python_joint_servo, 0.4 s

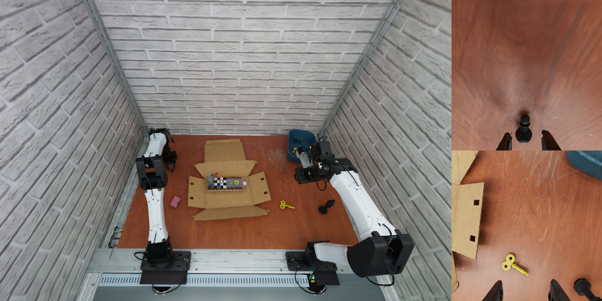R joints 5 74 71 -62 -2 -6, 298 -273 207, 41 8 -91, 19 -98 0, 41. L joints 9 146 132 -83 0 -14, 459 367 28, -13 -3 -99, 38 -93 -2, 24. Camera -124 64 901, 63 -1 -78, 0 -100 1
right.servo_j([0.079, 1.286, 1.238, -1.076, -0.040, -0.104])
right.gripper.move(0.041)
left.servo_j([0.156, 2.553, 2.304, -1.444, 0.009, -0.237])
left.gripper.move(0.024)

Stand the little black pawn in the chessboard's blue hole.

right.gripper.move(0.042)
left.servo_j([0.150, 2.491, 2.282, -1.425, 0.001, -0.124])
